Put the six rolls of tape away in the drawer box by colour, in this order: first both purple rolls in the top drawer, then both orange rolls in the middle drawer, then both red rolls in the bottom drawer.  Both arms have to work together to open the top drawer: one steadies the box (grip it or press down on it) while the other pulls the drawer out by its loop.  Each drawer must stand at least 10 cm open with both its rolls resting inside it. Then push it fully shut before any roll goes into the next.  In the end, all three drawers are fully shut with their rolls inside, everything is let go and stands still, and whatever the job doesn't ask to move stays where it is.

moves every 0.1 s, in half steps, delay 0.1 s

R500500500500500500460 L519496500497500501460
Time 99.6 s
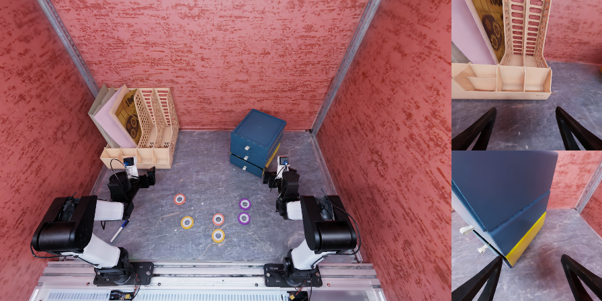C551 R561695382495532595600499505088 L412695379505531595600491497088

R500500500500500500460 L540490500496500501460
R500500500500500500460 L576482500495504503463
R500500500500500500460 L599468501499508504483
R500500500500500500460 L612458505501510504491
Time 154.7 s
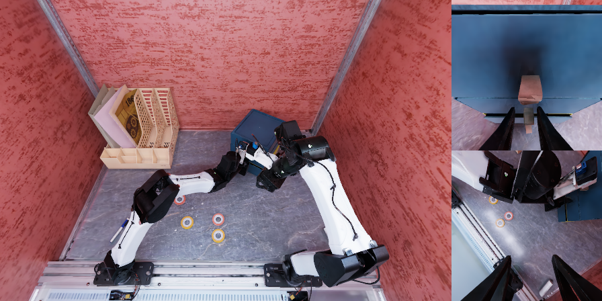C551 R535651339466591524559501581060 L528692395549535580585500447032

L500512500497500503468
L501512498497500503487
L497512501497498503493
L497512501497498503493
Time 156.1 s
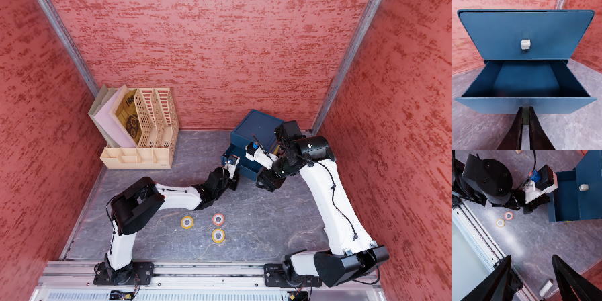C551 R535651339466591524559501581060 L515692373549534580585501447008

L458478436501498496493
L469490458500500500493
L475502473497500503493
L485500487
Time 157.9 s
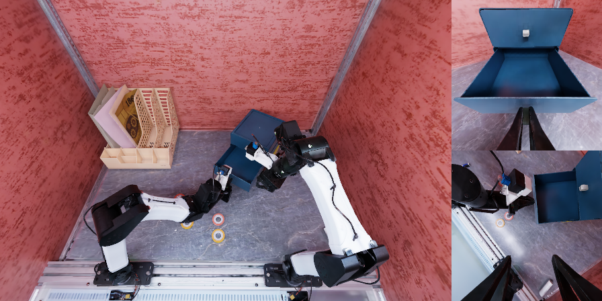C551 R535651339466591524559501581066 L509693364549537579585501447019

R499500502500500500509 L502496501502500501540
L506488502504500495514
L508482502504500493507
L504482506504500493500
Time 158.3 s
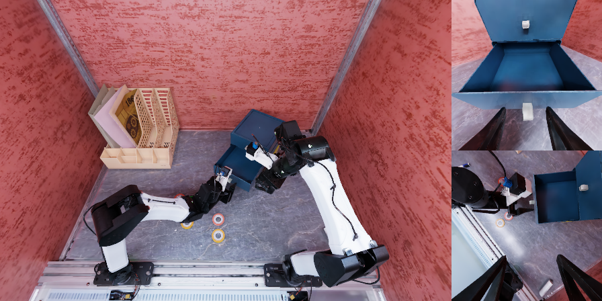C551 R535651339466591524559501581075 L508695363548540578585503447059

L504482506505500491500
L507480504505500491500
L499466485508500488500
L488452465512498483500
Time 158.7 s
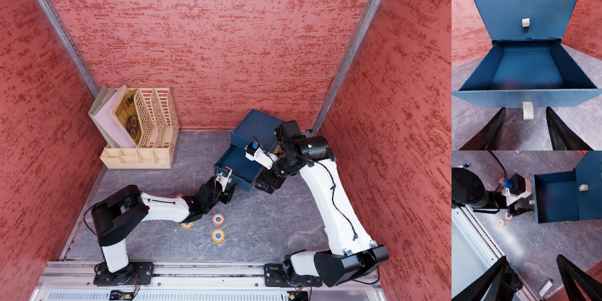C551 R535651339466591524559501581075 L507695363547541578585503447059

R480506508504504501500 L464450455513502481500
R461514517508508501500 L454446455511508478500
R428536514510510501500 L426456495511510480500
R408548512510512503500 L408466529509512484500
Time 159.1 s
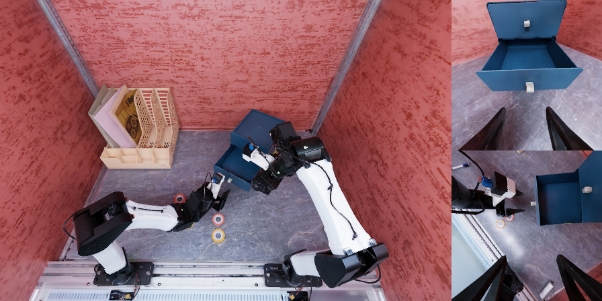C551 R531653339466591524558500582075 L499693354550539577583503445059

R392564509506512502500 L395474562509510486500
R384574513504512501500 L399480572508512490500
R381580511504512501500 L411480574509516490500
R379586511502510501500 L418480576509518492500
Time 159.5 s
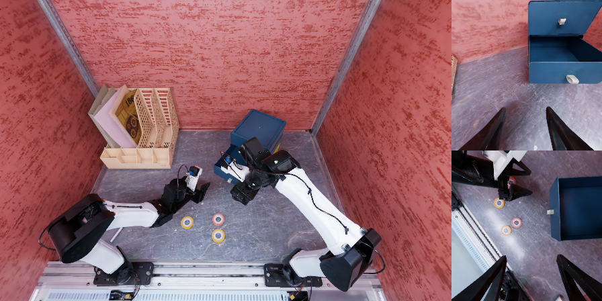C551 R512667335468592521555500584075 L475694366547540579586501448059

R379582509504510501500 L418486578506516494500
R380578507504510501500 L418494583504516495500
R376572506505508504500 L425496583504514495500
R374568505504508506500 L430496580504512495500
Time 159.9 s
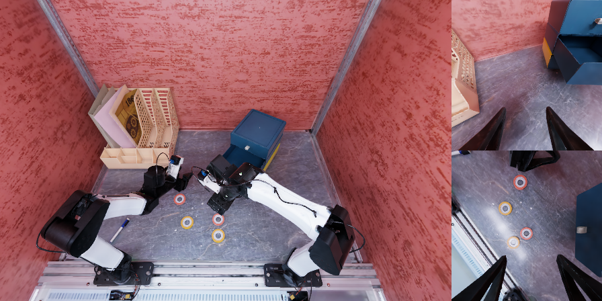C551 R494681332471594519553500585075 L455695379546541579586499450059

R375570503504506506500 L453482558508510496500
R373570503504506506500 L470470545512508496500
R372568504506506506500 L495470528514508496500
R372568504506504508500 L506476521511508497500
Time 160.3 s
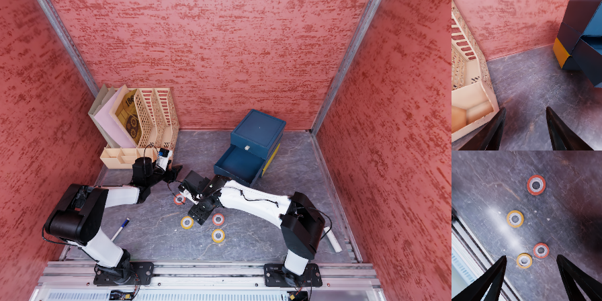C551 R476696329473595516551500586075 L447694386547540579586498450059

R391568506506504508500 L507480517509506497500
R408568510506504506500 L506480519509506497500
R450554511505504504500 L506480519509504497500
R482540509501504503500 L506480521509504497500
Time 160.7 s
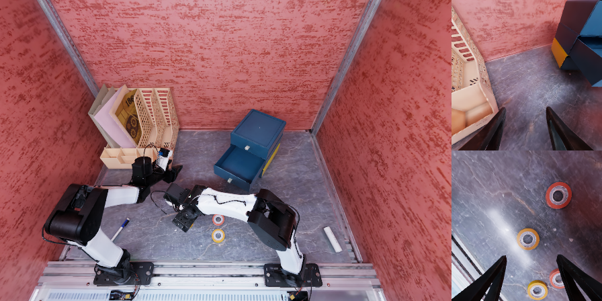C551 R464707327473595515550500586075 L447695385547541578586498449059

R495518509 L506480521509504497500
R498514506 L506478521511504497500
R496508505 L506480521510504495500
R496508505 L506480521510504495500
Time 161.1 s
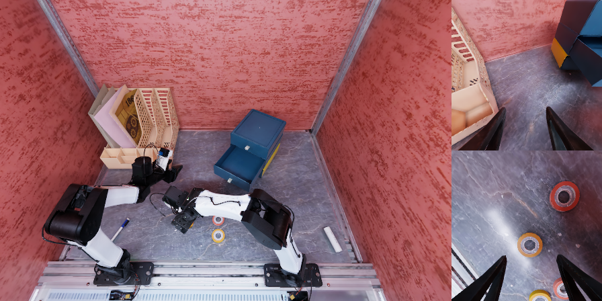C551 R463710328473595516550500586075 L447694385548541578586499448059

R498508506 L506480521510504495500
R498508506 L504480520510504495500
R499508504 L504480520510502495500
R501508504 L504480520509502497500
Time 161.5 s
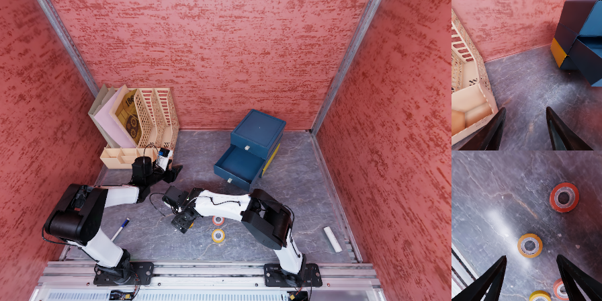C551 R463710328472595516550500586075 L447694385548541578585498448059

R501508504 L504480520509502497500
R501508504 L504480520509502497500
R499508504 L504480520509502497500
R498508506 L504480520511502497500
R499508504 L505482518509502497500
R499508504 L504488514508502496500
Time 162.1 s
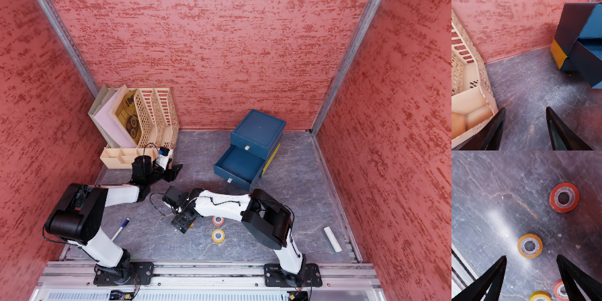C551 R463710328472595516551500586075 L448694386548540578585499448059

R501508504 L503488509508502496500
R501508504 L503488509507502498500
R501508503 L501488509507502498500
R501508503 L501488509507502498500
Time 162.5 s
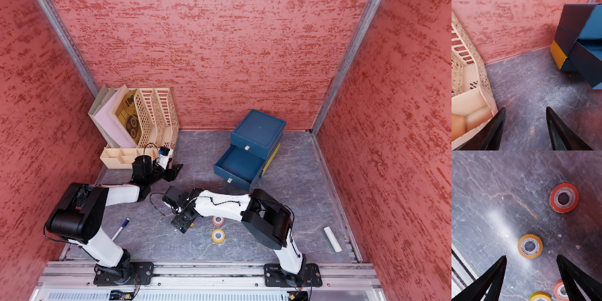C551 R463710328472595516551500586075 L448693387549539578585499448059

R501508503 L501488509507502498500
R501506503 L501488509507502498500
R501506504 L501488509505502497500
R499506502 L501488509505502497500
R499506504 L501490509505502497500
R499506504 L503492505
R499506504 L503494505
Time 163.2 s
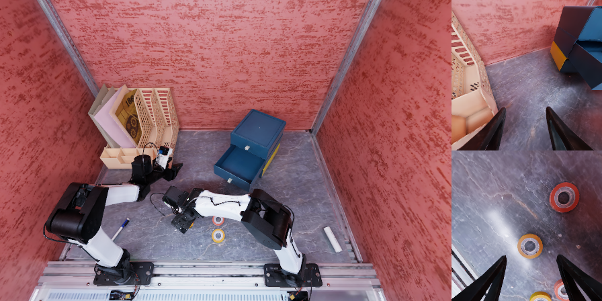C551 R463710328472595516551500586075 L448693387549538578585499447059

R499506502 L503494505
R499506502 L503494505
R499506502 L503494505
R501506503 L503496505
R501506503 L503496505
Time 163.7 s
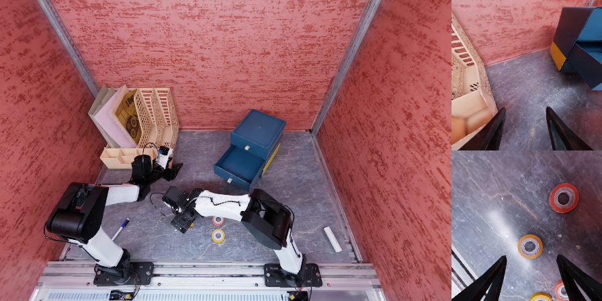C551 R463710328472595516551501586075 L448693387549538578585499447059

R501506503 L501496504
R501506503 L501494503
R501506503 L501494503
R501506503 L499496502
R501506503 L499496502
R502506501 L501496503
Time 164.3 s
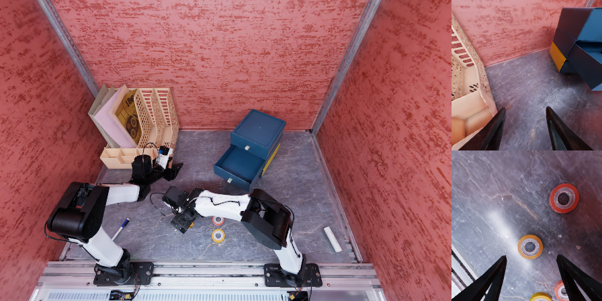C551 R462711328472595516551501586075 L448693387550537578585499447059

L501496503
L499496502
L499496502
L499496502
R497518503 L499496502
R493532502503500499500 L499496502
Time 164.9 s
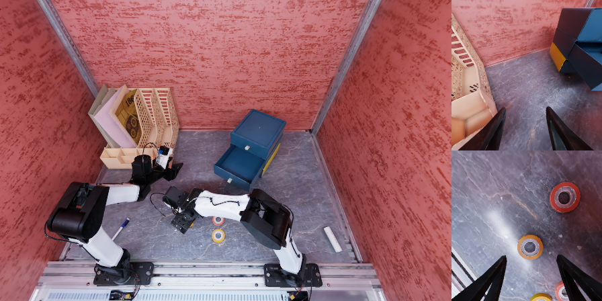C551 R463711328472595516551501586075 L448693387550537578585499447059

R491542501504500499500 L499496502
R489538501 L501496503
R489518503
R487510502
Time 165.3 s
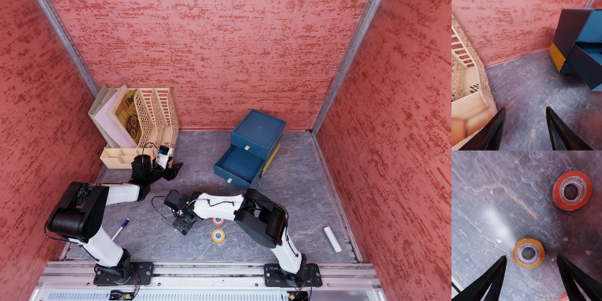C551 R463718329474595517552499585075 L448692388550537579585499447059

R490508499
R493514496
R496518494
R496520494
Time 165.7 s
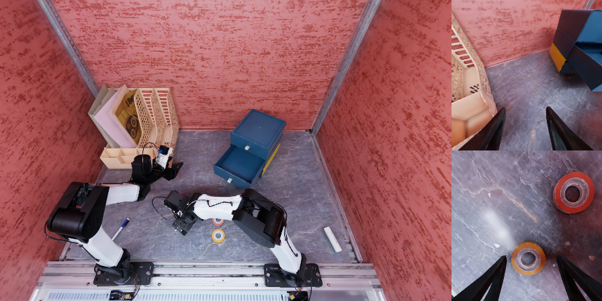C551 R462720329473595518552499585075 L448692388550536579585499447059

R495512496
R496506494497498501500
R497500495
R500500494
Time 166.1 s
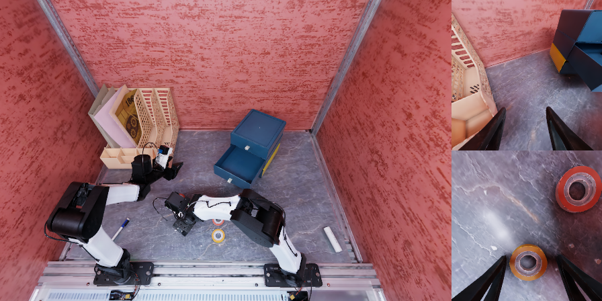C551 R462721329473594518552499585075 L448692388550536579585499447059

R500500494
R498502493
R499500491
R499500491
R498500493
R500500494
R500500494
R498500493
R498500493
R498500493
R500500494
R498500493
R500500494498498499465
R500500494498498499465
R500500494498498499481
